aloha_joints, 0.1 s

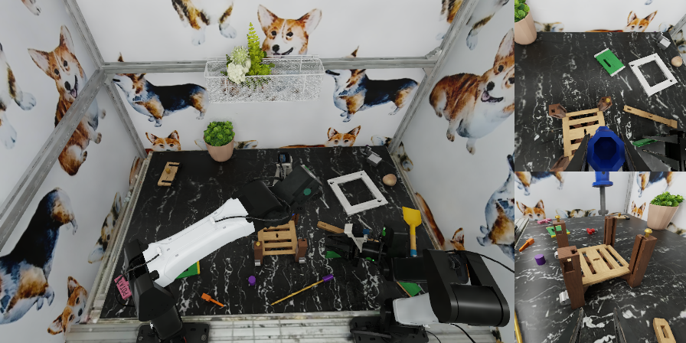R joints -7 81 9 39 -73 -32, 235 -172 101, 36 92 -17, 93 -36 1, 30. L joints -60 97 103 -57 -31 -44, 286 -25 301, 71 -21 -67, -16 -98 15, 28. Camera -130 61 891, 64 -1 -76, -3 -100 -1
[-1.038, 1.692, 1.800, -0.997, -0.534, -0.769, 0.30, -0.124, 1.408, 0.164, 0.676, -1.268, -0.563, 0.32]

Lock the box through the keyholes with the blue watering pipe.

[-1.047, 1.828, 1.920, -1.219, -0.665, -0.940, 0.00, -0.124, 1.425, 0.170, 0.649, -1.288, -0.585, 0.32]
